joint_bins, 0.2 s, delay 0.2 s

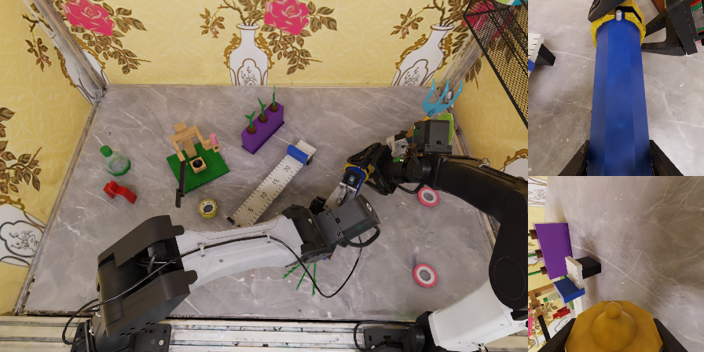R joints -4 101 56 -15 -38 41, 394 -226 77, 42 59 -69, -38 -57 -73, 62. L joints -67 121 88 -20 -23 -29, 272 -156 87, 59 -34 -74, -50 -87 1, 48. Camera 10 -9 726, 49 3 -87, 2 -100 -2

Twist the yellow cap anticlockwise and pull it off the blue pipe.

126 131 132 128 130 127 62 128 128 128 128 128 128 12
